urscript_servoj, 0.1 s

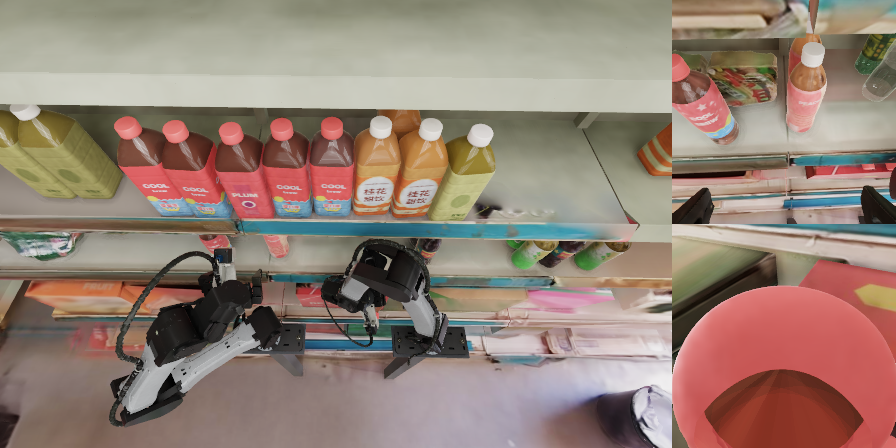R joints 65 118 39 -25 34 -113, 167 -89 247, 42 -42 -80, 5 89 -45, 63. L joints -53 9 53 -91 -41 -35, 106 270 560, 84 -3 -54, -2 -100 2, 93. Camera -185 31 1297, 51 1 -86, 2 -100 0
servoj([1.1403, 2.0620, 0.6834, -0.4443, 0.5933, -1.9794]) # right
rq_move(82) # right
servoj([-0.9300, 0.1508, 0.9293, -1.5826, -0.7107, -0.6150]) # left
rq_move(0) # left

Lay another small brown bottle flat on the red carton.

servoj([1.1358, 2.0757, 0.6668, -0.4635, 0.6377, -2.0177]) # right
rq_move(192) # right
